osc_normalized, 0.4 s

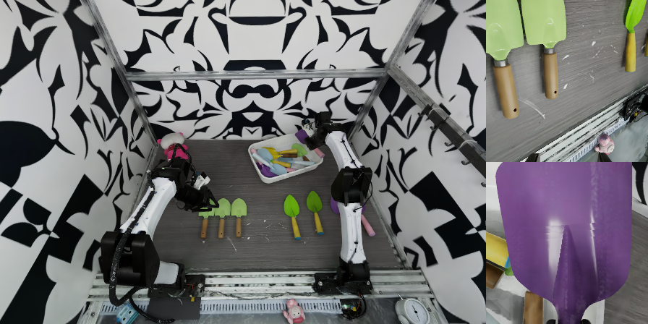R 606 -294 121, 51 -3 -86, 37 -89 25, 17. L 236 176 173, -1 -63 -77, 0 -77 63, 38. Camera -120 64 884, 63 -1 -78, -1 -100 0

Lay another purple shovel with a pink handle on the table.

[0.006, -0.001, -0.001, 0.000, 0.005, -0.002, 1.00, 0.000, 0.000, 0.000, 0.000, 0.000, 0.000, 0.21]
